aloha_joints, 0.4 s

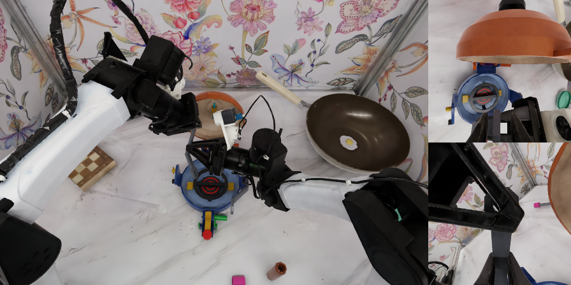R joints 33 108 52 53 -38 34, 357 51 185, 33 94 -5, 76 -29 -58, 16. L joints -29 109 111 -63 12 -37, 389 51 230, 33 -41 -85, 1 -90 44, 27. Camera 8 8 696, 58 -1 -81, 0 -100 1
[-0.500, 1.896, 1.936, -1.093, 0.213, -0.643, 0.28, 0.570, 1.883, 0.909, 0.920, -0.661, 0.593, 0.16]

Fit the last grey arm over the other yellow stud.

[-0.500, 1.896, 1.932, -1.092, 0.212, -0.646, 0.00, 0.570, 1.883, 0.909, 0.920, -0.661, 0.593, 0.00]
